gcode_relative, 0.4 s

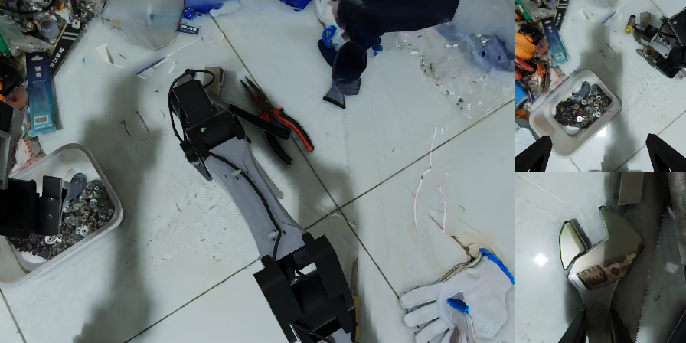R 431 67 16, 22 3 -97, 75 -64 15, 23. L 280 273 299, 46 0 -89, -2 -100 -1, 92. Camera 188 -31 887, 24 3 -97, 12 -99 0

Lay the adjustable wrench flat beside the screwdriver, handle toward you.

T1 G91 G1 X-5.0 Y-3.0 Z39.6 A-1.1 B1.3 C0.0 S0.3
